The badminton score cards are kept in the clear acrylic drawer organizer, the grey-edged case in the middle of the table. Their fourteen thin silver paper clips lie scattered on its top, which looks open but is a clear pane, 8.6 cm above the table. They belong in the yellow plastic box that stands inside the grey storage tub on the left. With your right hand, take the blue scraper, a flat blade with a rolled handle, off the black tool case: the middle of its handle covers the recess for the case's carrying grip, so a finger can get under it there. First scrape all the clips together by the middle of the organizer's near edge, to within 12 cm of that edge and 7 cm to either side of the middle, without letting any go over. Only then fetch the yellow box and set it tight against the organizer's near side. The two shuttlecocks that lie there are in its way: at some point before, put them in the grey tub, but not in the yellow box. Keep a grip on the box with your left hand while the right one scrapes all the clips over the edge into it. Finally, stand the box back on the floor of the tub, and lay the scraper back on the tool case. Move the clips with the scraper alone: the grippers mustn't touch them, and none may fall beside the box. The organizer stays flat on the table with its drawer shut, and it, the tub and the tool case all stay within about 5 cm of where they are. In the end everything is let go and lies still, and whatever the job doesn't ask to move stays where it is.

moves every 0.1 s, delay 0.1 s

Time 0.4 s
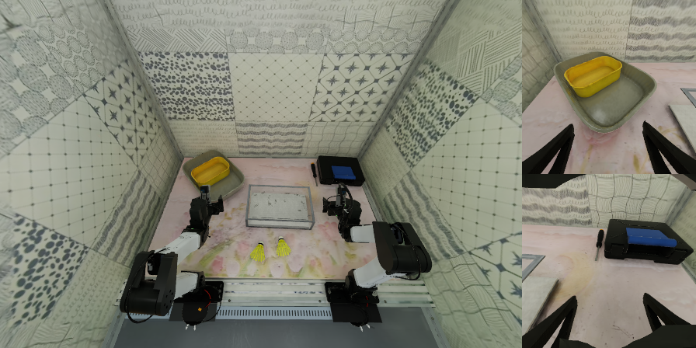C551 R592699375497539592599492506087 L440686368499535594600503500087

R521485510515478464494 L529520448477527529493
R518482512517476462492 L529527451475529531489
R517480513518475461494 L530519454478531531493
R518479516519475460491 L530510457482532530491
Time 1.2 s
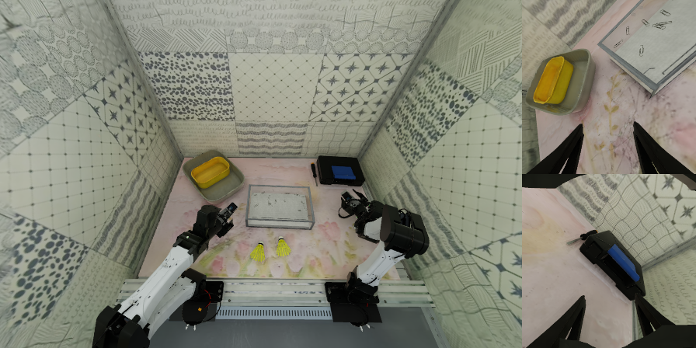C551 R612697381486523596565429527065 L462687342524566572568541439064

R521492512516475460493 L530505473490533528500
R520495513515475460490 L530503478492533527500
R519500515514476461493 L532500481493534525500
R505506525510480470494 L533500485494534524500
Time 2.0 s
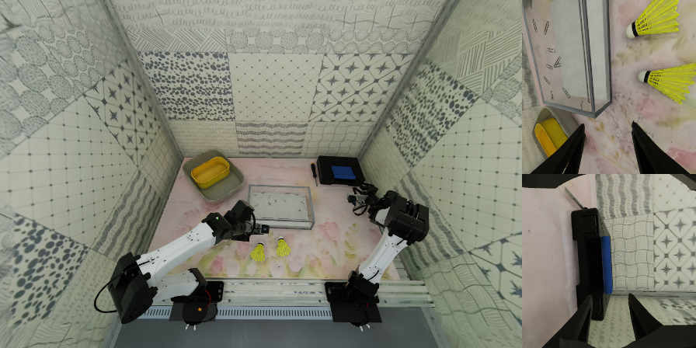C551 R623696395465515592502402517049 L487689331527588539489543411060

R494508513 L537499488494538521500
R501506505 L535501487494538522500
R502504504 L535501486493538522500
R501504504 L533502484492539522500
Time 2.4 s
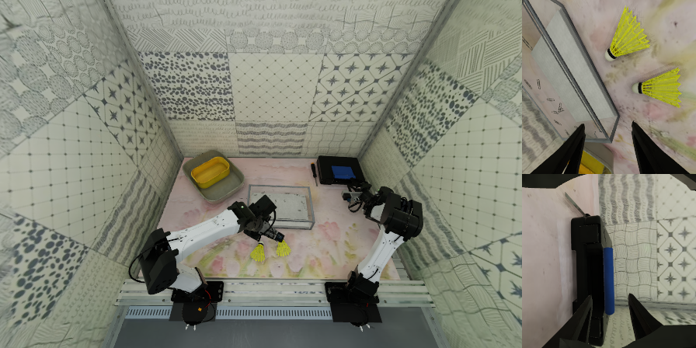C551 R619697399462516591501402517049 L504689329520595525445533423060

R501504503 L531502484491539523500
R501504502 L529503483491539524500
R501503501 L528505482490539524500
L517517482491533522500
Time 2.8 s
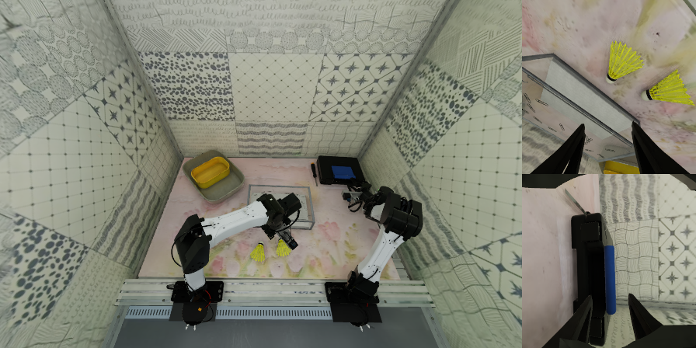C551 R620698400463517591501402518049 L518689328512598517419520445060

L506527484492526519500
L492523486494516515500
L489512491495510510500
L491502494497506506500
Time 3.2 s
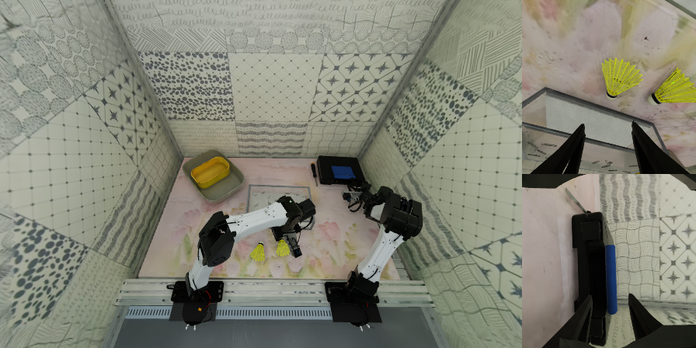C551 R620698400463517591501402519049 L524696325502599510406505465060

L491500495497504506500
L491500495497502505500
L491500495498502505500
L492501495498501505500
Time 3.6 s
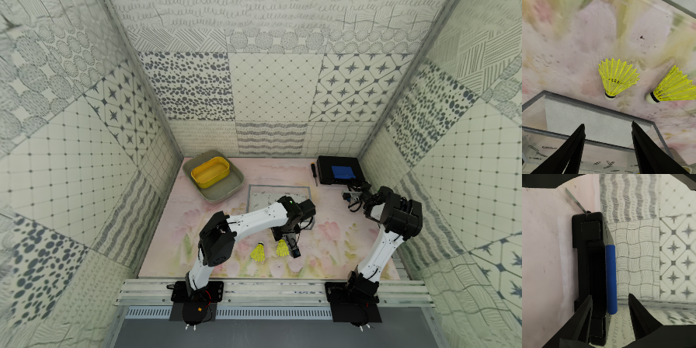C551 R620698400463517591501402519049 L523696325500600509405503468060

L494501497498501504500
L497501498
L499501499
hold
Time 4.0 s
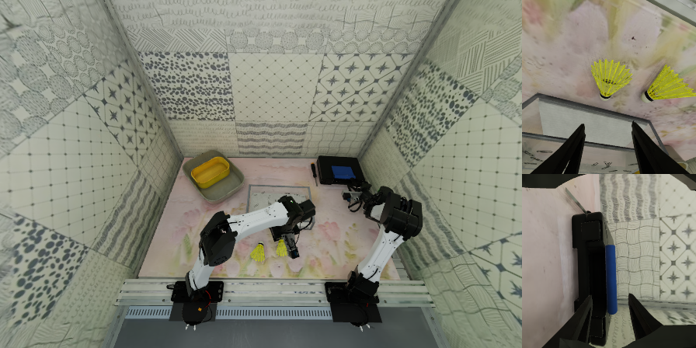C551 R620698400463517591501402519049 L521696324497600508405499469060

hold
hold
hold
R497500508 L502513502
R494500516 L503525504
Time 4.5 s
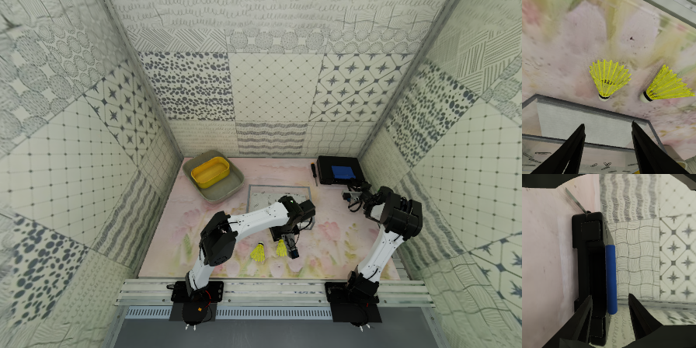C551 R620698400463517591501402519049 L521696324496600507405499469060

R493501521 L502537505
R489504522 L501545505500501500500
R490506519 L502542506
R492507517497502502500 L503536506501500497500
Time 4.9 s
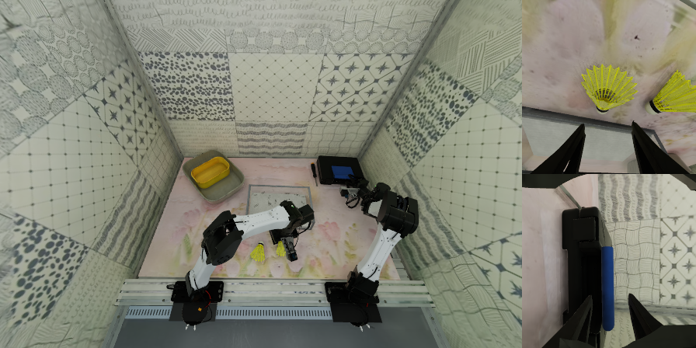C551 R618698406463516591499401517049 L521706324494600506405496470060

R493505515498502502500 L504529506502500496500
R494503514498502502500 L503526506502499497500
R495503510 L503518506501499497500
R497502506498501502500 L501512505
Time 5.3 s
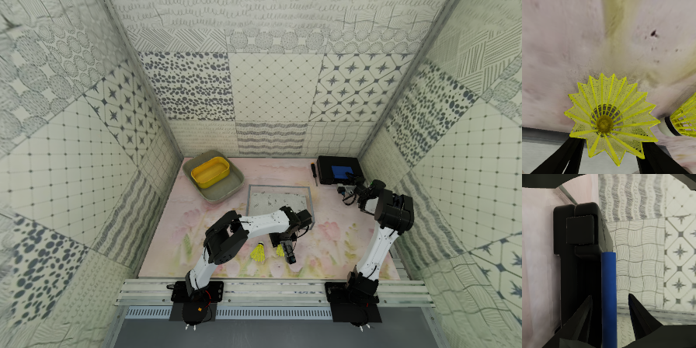C551 R616699411463516592499402517049 L522714324496600507404498471060

R498501502 L499507504501499499489
R498500501 L497505503500499499489
R498499501499500502492 L496504503500499500484
R498497501499500502492 L496505503500499500490
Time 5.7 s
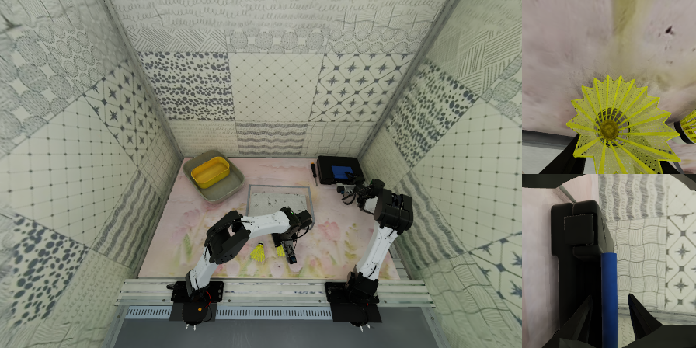C551 R616699412464517592499402518047 L523716324497600508404500471048

R498496501499500502483 L496503503500499500488
R498496501499500502487 L498501502500499500492
R498495502499500501465 L499500501500499500489
R498494502500500501471 L500499500500500500493
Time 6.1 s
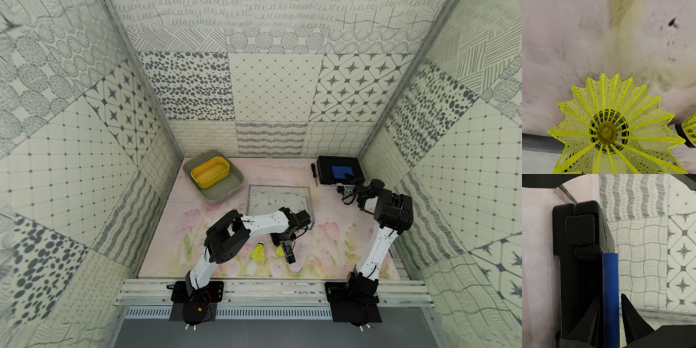C551 R616700412464518592500402519024 L522717325497600508405499470032

R498496501499500501482 L500499500500500500490
R498495501500500501482 L500499500500500500493
R498495501500500501482 L500499500500500500494
R498495500 L500499500500500500495
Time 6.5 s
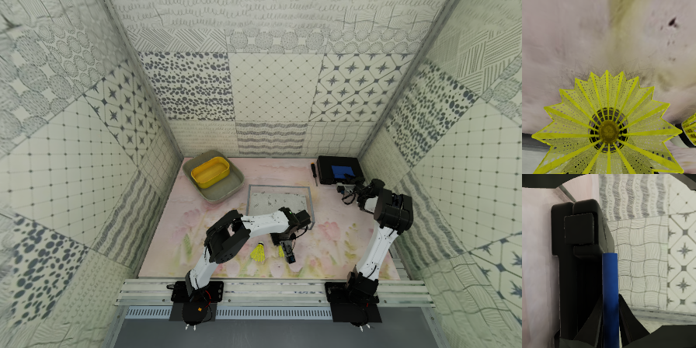C551 R616700412464518591500402519019 L522717325497600508405499470026

R498495500 L500499500500500500495
R498495500 L500499500500500500505
R498496500
R498496500
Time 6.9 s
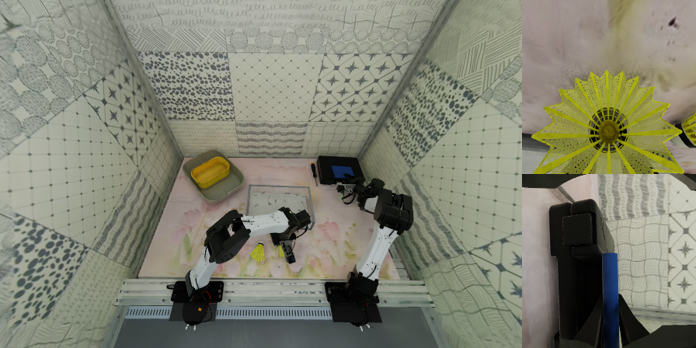C551 R616700412464518592501402520019 L522717325497600508405499470026

R499496500
R500497500
R500497500
R501497500
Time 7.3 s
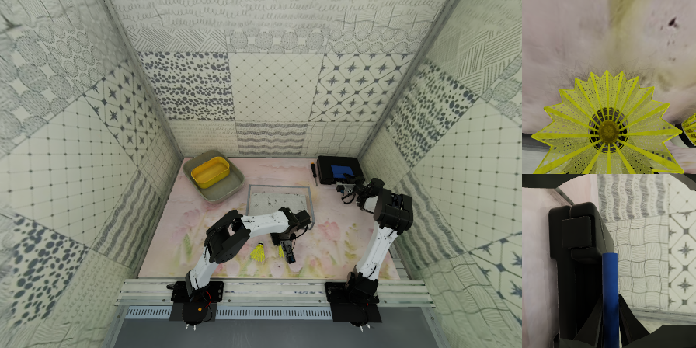C551 R616699412464519591502402521019 L522717325497600508405499470026

R501497500
R501497499
R501497500
R500497500
R500498500
R501499499
hold
R500486494 L501483500
R500474488 L501467500
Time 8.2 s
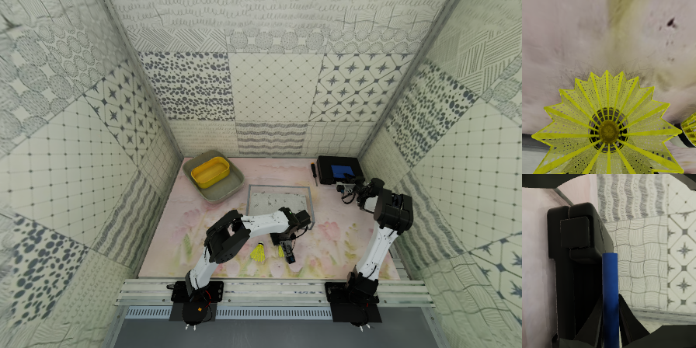C551 R616698412464518591501402520019 L521716325496600507405498470026

R494463476497502503490 L495444502501497499500
R489460468493504506490 L486427501501494498500
R482473466483509514490 L460429502501486498500
R478487469475513521490 L439439504501479499500
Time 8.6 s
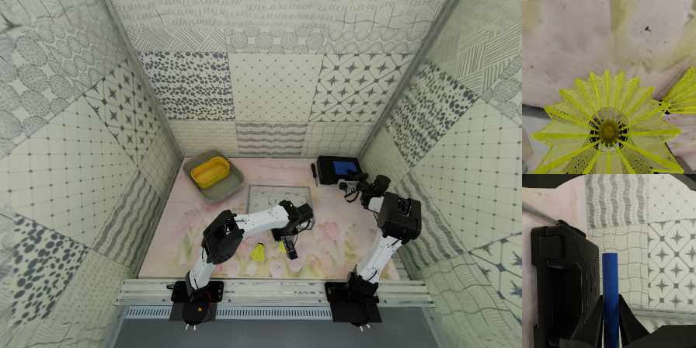C551 R612682405464516592502402518019 L521703326498600508405501468026

R476502473469517526490 L420463504500473500500
R472512473465518529490 L414483503500469501500
R474516472463520530490 L416495505500468501500
R476517471462521530490 L421496509502468499500
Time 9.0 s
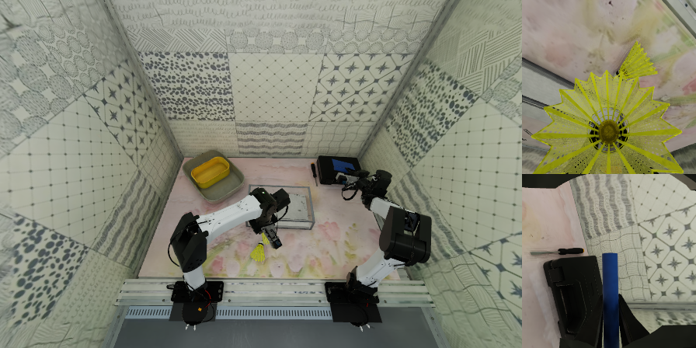C551 R603671397469526591523409534019 L497689329497600508417502444026

R476517470462523529490 L426495519503467498500
R475515470462524528490 L428495525504466498500
R474511470464526526490 L434496535505466498500
R473508470466528525490 L437499541504467498500
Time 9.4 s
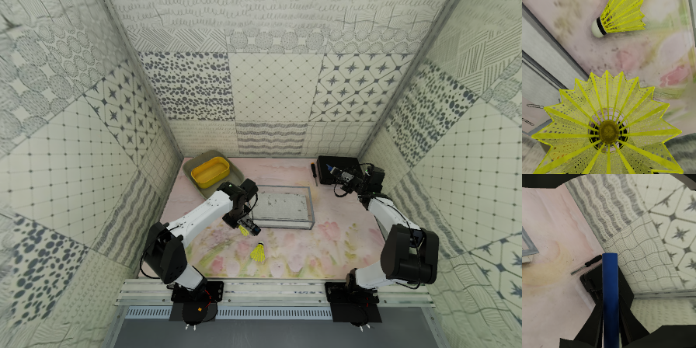C551 R591669389474545585551432552019 L471687336495599508443504418026

R472509468467531522490 L444500550505468498500
R471511468468533520490 L451500560505469498500
R471514468469536517490 L460501571506470498500
R472515468470539514490 L465502575506470498500
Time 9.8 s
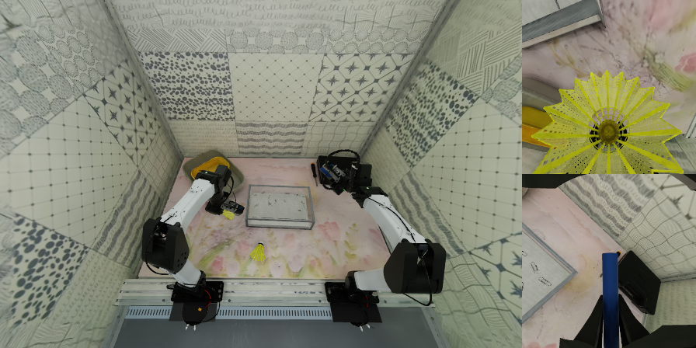C551 R577666382479562576575460553019 L450687351492599508476506403026

R473516468472542510490 L466503575506469498500
R473518469473543507490 L466502574505468499500
R475525471473544503490 L467509567504469499500
R477530471473545500490 L468517561503470499500
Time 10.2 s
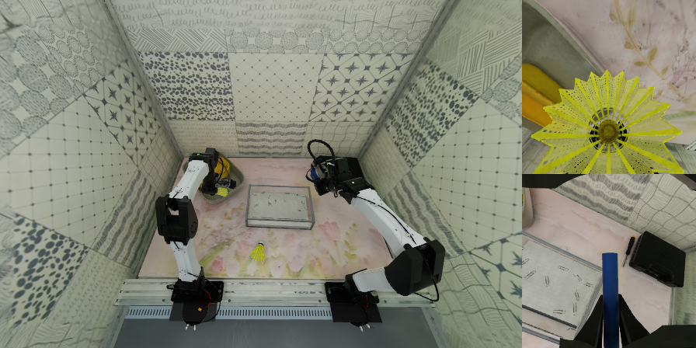C551 R561664374490576565592482535019 L438688377490599512507512401026

R486527474477540497490 L478536538500478499500
R494522477481535495490 L488550521499485500500
R507517483487525494490 L496556507499491500500
R513514489492517493490 L501556507502495500500
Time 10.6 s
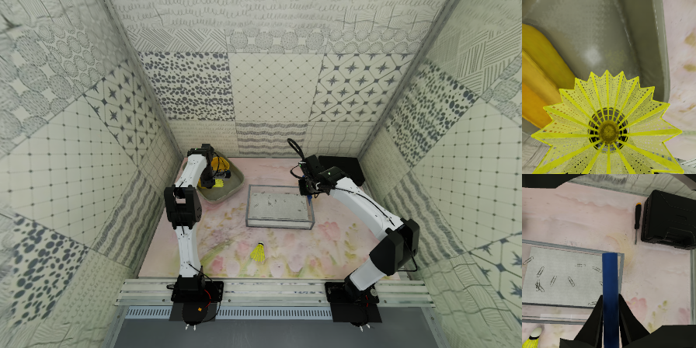C551 R550668368504587549599491508019 L431698388489599508527511404026

R515512492494510492490 L501547510504497500500
R512511496496506492490 L501538513505497500500
R509510498496504493490 L501524514505498500500
R508509500497503493490 L501515512505498500500
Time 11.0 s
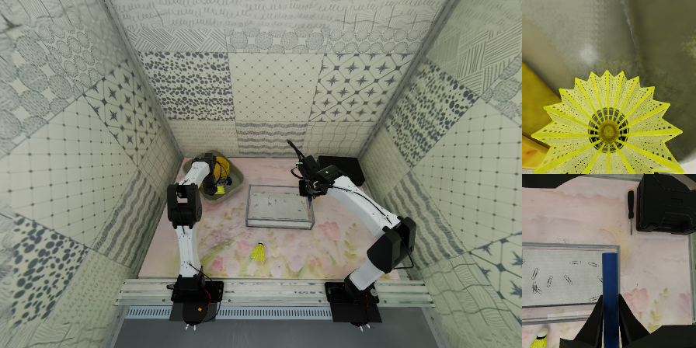C551 R552670366509589545600490499019 L431711387489599507529510405026

R506508500497502494490 L501510508503498500521
R504505500499501496490 L501509505502498500521
R502501500 L501508504501498500514
L501508503
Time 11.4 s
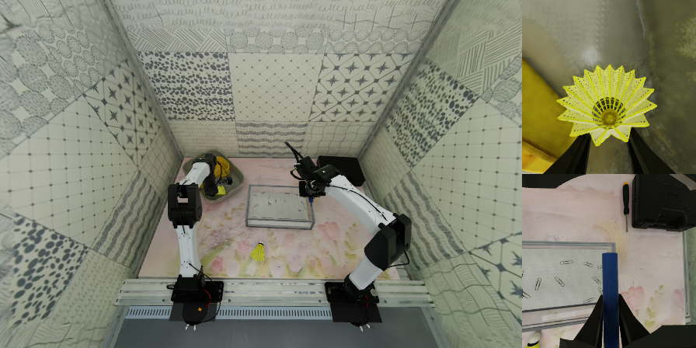C551 R554672366515589542599485497019 L431712389489599510529513405045

L501508502
L501507500
L501504500
hold
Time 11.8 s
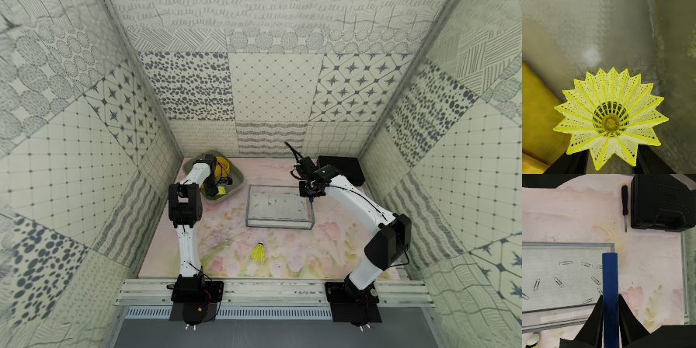C551 R554672366515589542599484497019 L431714390489599510531513406046

hold
hold
L500482500
L500465500
L503440494501499500500
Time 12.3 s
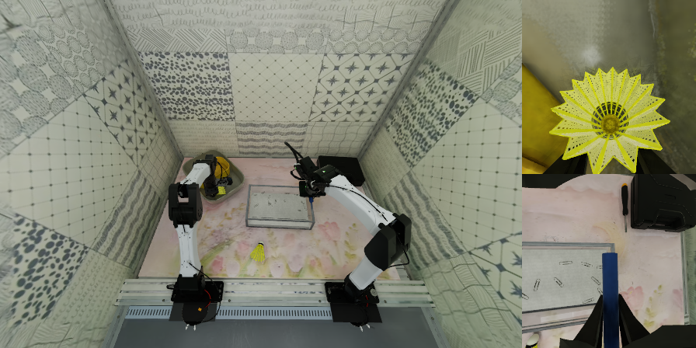C551 R554672366515589542599484497019 L431713390489599510531513406046

L506423488501498499500
L518433460501493497505
L531443437503490495505
L541460419504487493506
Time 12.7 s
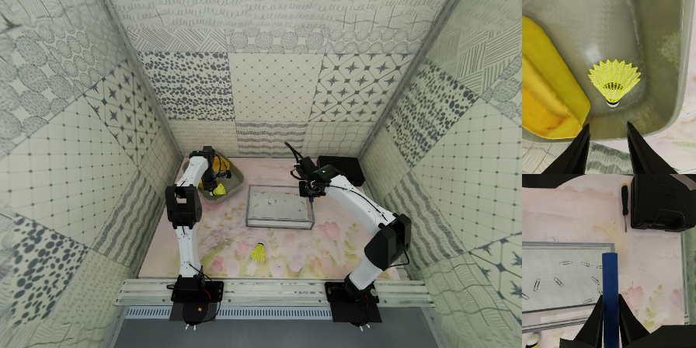C551 R554672366515589542599484497019 L434697383489599509536513408050

L545472421507485491500
L545482431509482490505
L544488435510481489500
L548488439510480488505
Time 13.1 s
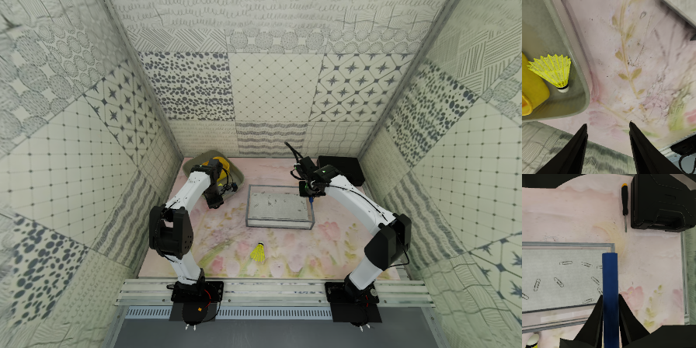C551 R554672366515589543599484497019 L445692358492599510546512412055

L551488439510479488500
L558489444509478487500
L562492447507477486500
L568495455504475486500
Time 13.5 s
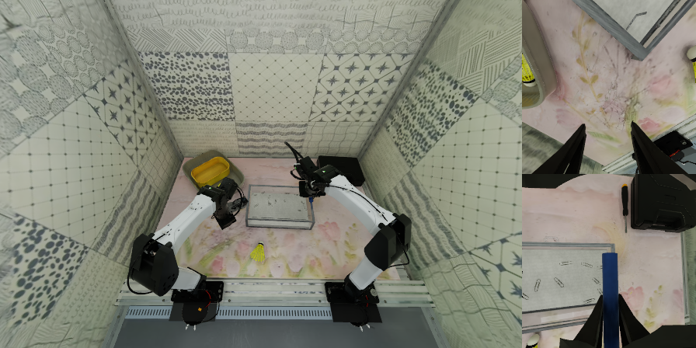C551 R554672366515589543599485497019 L462690336498599516559514420058

L571496461503474486500
L574497468502473486500
L575499472501472486500
L558509484502476488500
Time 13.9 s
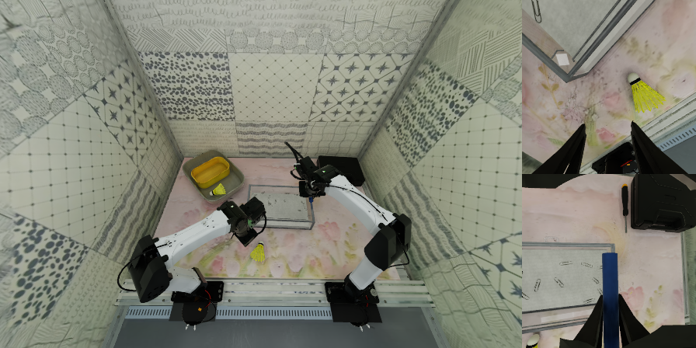C551 R554672366515589543599485497019 L488692319505599515573506432058

L543516494504480489500
L522511503504485491500
L510505506504490495500
L507497506504495496500
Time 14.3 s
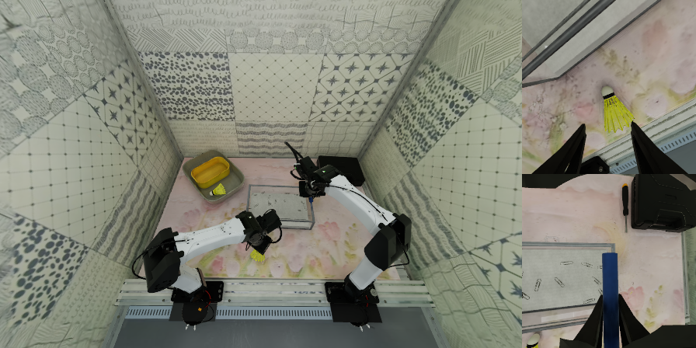C551 R554672366515589543599485497019 L497697316509598516582502443058

L505495505504497497500
L503495503503499498500
L502495503503500498500
L502496502
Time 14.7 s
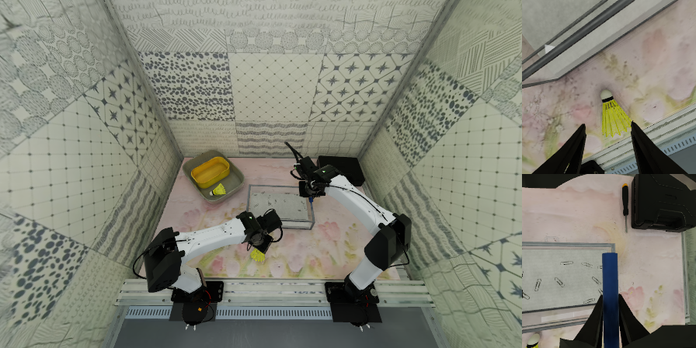C551 R554672366515589543599485497019 L499697317510598518584501446058

L501496501
L500496501
L499497500
L499497500
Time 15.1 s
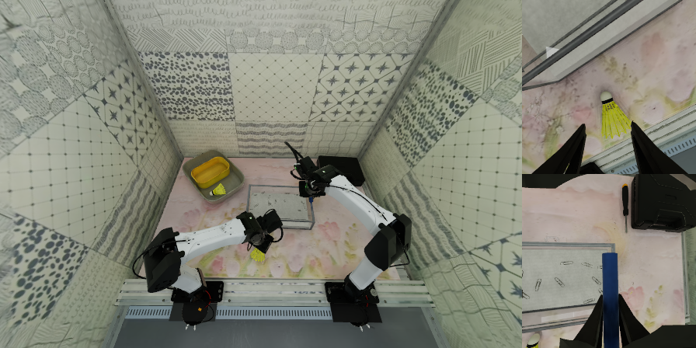C551 R554672366515589543599485497019 L499697317511597520584501446058

hold
hold
hold
hold
L504512502499504501511
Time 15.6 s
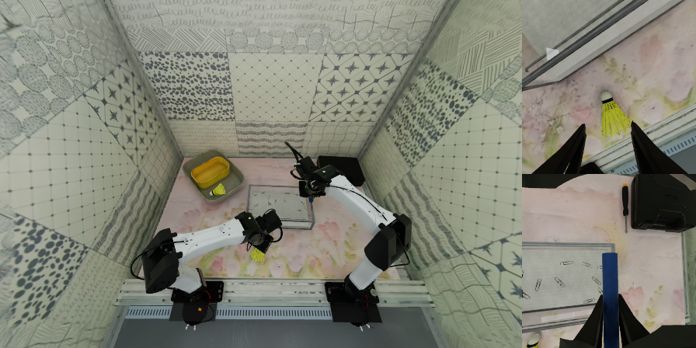C551 R554672366515589543599485497019 L499696317512597520584501446058

L508523504500509501511
L509534505499509501508
L510541505499508501500
L510538505499505499500
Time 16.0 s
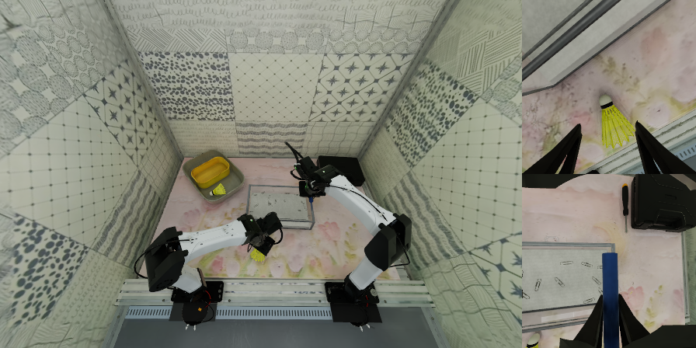C551 R554672366515589543599485497019 L500704317511597519580503440071

L510533506499503498500
L509527505500502497500
L508525504499501497500
L506518503
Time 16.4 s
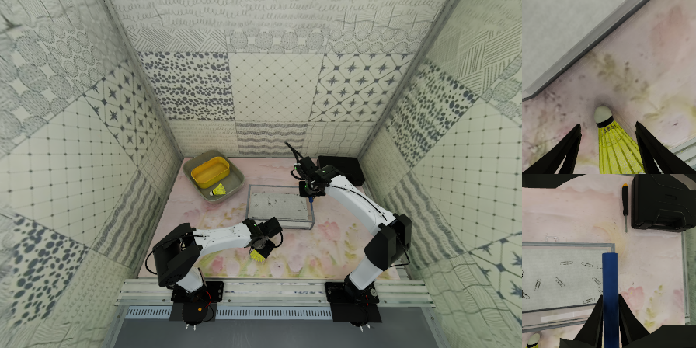C551 R554672366515589543599485497019 L500713318512597520579503439071

L506511503
L505506502499501498485
L504505501498501499485
L502506500498501500475
